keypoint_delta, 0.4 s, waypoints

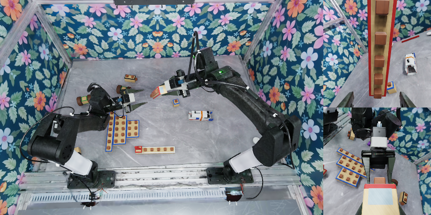R 15 569 421, -90 43 -2, -25 -50 83, 32. L -79 666 453, 95 2 30, 26 48 -84, 52. Camera 877, 1 86 51, 100 -1 0

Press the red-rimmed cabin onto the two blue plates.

R499502501493485528510517475 L510499503502501497500493503
